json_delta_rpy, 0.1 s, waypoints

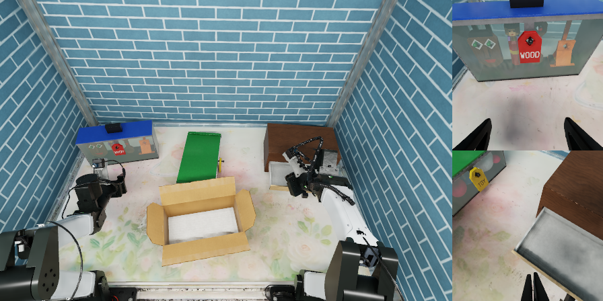R 345 -286 151, 60 33 -73, 49 -87 1, 0. L 378 348 105, 90 10 -41, 11 -99 0, 75. Camera -132 -48 875, 64 -2 -77, -1 -100 2

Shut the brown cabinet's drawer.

{"right": {"position": {"x": -16.9, "y": -37.4, "z": 2.9}, "rotation": {"roll": -0.1, "pitch": -6.6, "yaw": -11.9}}, "left": {"position": {"x": 0.1, "y": -0.3, "z": 0.1}, "rotation": {"roll": -0.4, "pitch": -0.5, "yaw": 0.1}}}
